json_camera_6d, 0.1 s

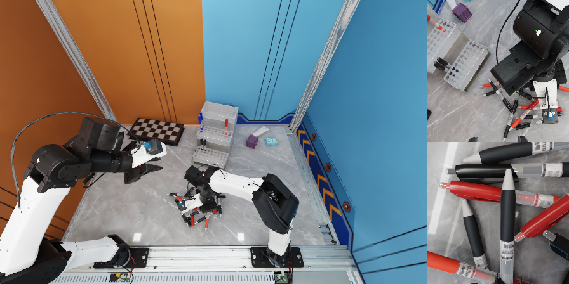R -43 293 821, -16 70 70, -33 -70 63, 27. L -170 66 565, 63 14 77, 26 89 -37, 28. Camera 878, 0 -65 -76
{"right": {"position": [-0.043, 0.293, 0.821], "rotation": [-0.931, 0.130, -0.341, -0.329, -0.703, 0.630], "gripper": 0.027}, "left": {"position": [-0.170, 0.066, 0.565], "rotation": [0.735, -0.433, -0.521, 0.260, 0.890, -0.374], "gripper": 0.028}}

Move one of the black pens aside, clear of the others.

{"right": {"position": [-0.049, 0.306, 0.842], "rotation": [-0.924, 0.128, -0.360, -0.336, -0.720, 0.607], "gripper": 0.027}, "left": {"position": [-0.170, 0.066, 0.565], "rotation": [0.735, -0.435, -0.520, 0.261, 0.889, -0.375], "gripper": 0.028}}
